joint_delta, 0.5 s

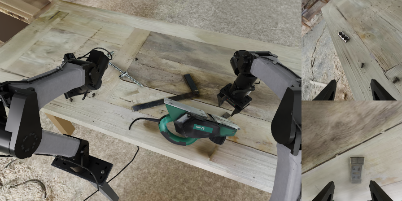R joints 21 130 110 -74 -4 52, 389 -142 49, -10 6 -99, -51 -86 0, 57. L joints 3 72 44 -47 -49 -43, 220 456 128, 12 78 -62, 83 -42 -37, 57. Camera -118 -1 705, 55 20 -81, 34 -94 0

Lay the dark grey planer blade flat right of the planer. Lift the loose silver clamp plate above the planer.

R496502484517504513499 L657589583568532455505
